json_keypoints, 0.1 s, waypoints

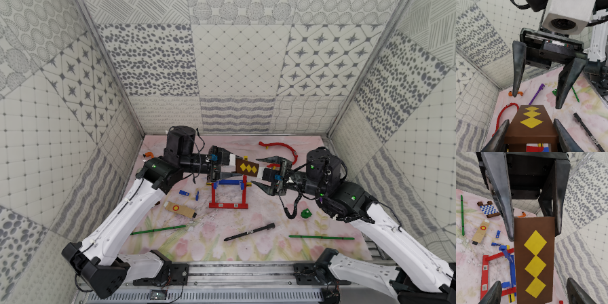R 220 -40 376, 47 83 -31, 78 -22 58, 67. L 224 24 399, 8 -96 -25, -89 4 -45, 46. Camera -118 57 881, 64 -1 -77, 0 -100 0
{"right": {"points": [164.3, -140.0, 413.3, 186.3, -30.8, 351.1, 254.0, -50.0, 401.8]}, "left": {"points": [214.3, 139.6, 429.1, 194.4, 25.4, 383.9, 253.4, 22.4, 414.0]}}

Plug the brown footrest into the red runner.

{"right": {"points": [174.6, -124.3, 408.0, 196.9, -14.4, 346.6, 265.5, -35.1, 397.5]}, "left": {"points": [214.4, 139.8, 429.8, 214.1, 24.5, 395.0, 232.7, 23.5, 404.6]}}
